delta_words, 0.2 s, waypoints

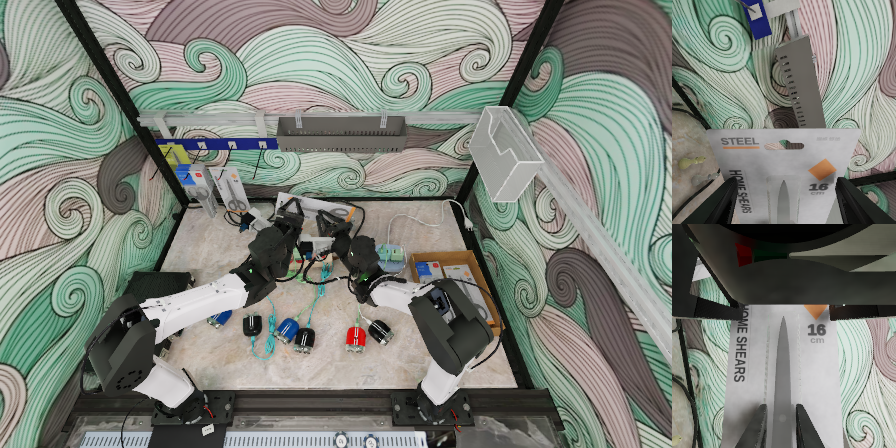R -48 599 527, -56 -18 81, 29 -96 -1, 20. L -124 573 525, 11 1 99, 30 -95 -3, 70. Camera 883, -1 77 64, 100 1 0

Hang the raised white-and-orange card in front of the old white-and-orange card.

R right 0 close 6 L right 2 down 6 away 4 tipnear 1 close 11
